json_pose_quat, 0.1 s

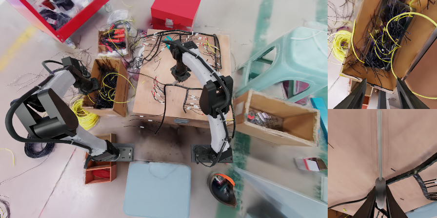R 430 -84 342, -2 0 -100, -77 -64 2, 16. L 364 419 331, 18 8 -98, 37 -93 0, 54. Camera 54 -1 1011, 28 0 -96, 1 -100 0
{"right": {"position": [0.430, -0.084, 0.342], "rotation": [0.006, 0.905, -0.426, -0.007], "gripper": 0.016}, "left": {"position": [0.364, 0.419, 0.331], "rotation": [0.021, -0.977, -0.189, -0.098], "gripper": 0.054}}

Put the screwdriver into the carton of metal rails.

{"right": {"position": [0.430, -0.085, 0.346], "rotation": [0.002, 0.905, -0.426, -0.005], "gripper": 0.000}, "left": {"gripper": 0.055}}
